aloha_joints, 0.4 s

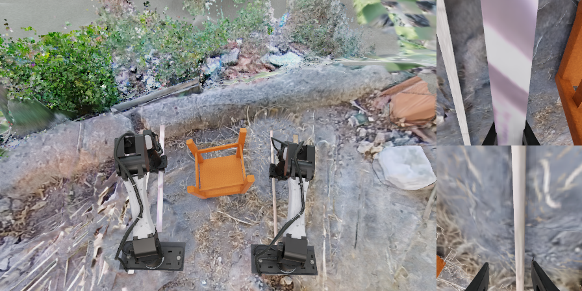R joints -9 169 105 -29 -8 -2, 435 -271 76, 0 14 -99, -11 -98 -14, 42. L joints 11 147 91 -39 6 4, 405 297 190, -5 -11 -99, 14 -99 10, 21. Camera -126 -22 1330, 51 4 -86, 3 -100 -2
[0.195, 2.564, 1.589, -0.677, 0.107, 0.072, 0.23, -0.150, 2.943, 1.837, -0.498, -0.136, -0.042, 0.46]

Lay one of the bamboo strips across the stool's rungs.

[0.214, 2.507, 1.598, -0.689, 0.127, 0.068, 0.00, -0.116, 2.956, 1.869, -0.526, -0.016, -0.053, 0.45]
